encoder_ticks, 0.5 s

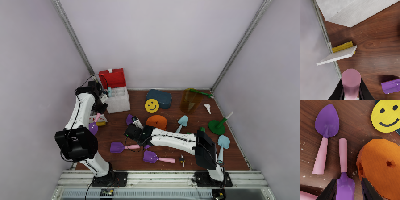R joints 69 122 102 -48 34 33, 261 119 108, 62 7 -79, 40 -88 24, 37. L joints 12 101 100 -75 -10 26, 361 405 192, 18 20 -96, -23 -94 -24, 24. Camera -49 63 800, 64 1 -77, 0 -100 -1
2835,3438,3205,1504,2433,2424,37,2180,3202,3181,1191,1933,2347,24

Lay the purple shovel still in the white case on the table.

2835,3438,3205,1504,2433,2424,38,2219,3243,2921,1237,1957,2443,0
